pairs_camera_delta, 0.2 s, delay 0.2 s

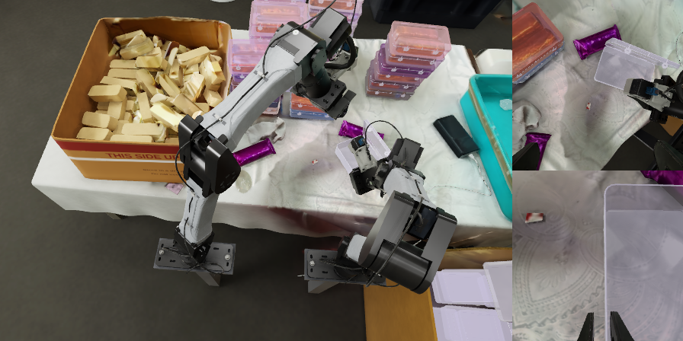R 290 13 898, -20 -6 98, 92 -36 17, 15. L 171 -160 732, 44 24 87, 66 57 -49, 91. Camera 839, 1 -46 -89

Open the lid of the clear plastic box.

R: position x=+3 y=+3 z=+4 rotation rx=-1.6 ry=+0.9 rz=+0.0 grip=-4 | L: position x=+0 y=+0 z=+0 grip=+1
